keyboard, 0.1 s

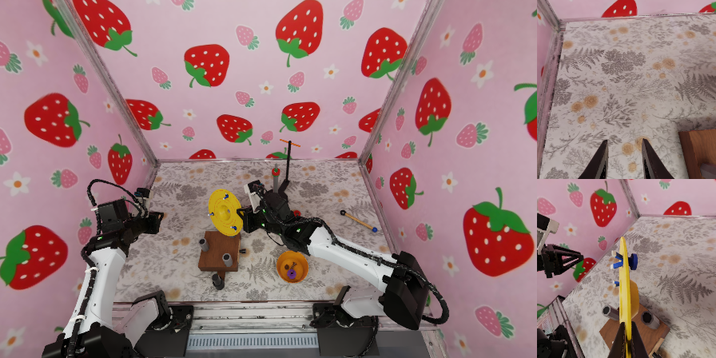R -97 630 385, -76 40 51, 65 44 62, 5. L -407 694 410, 6 66 74, 100 0 -8, 31. Camera 898, -1 77 64, 100 1 0

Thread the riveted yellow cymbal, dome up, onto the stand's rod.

R> d2 r5 w3 i3 l3 x5
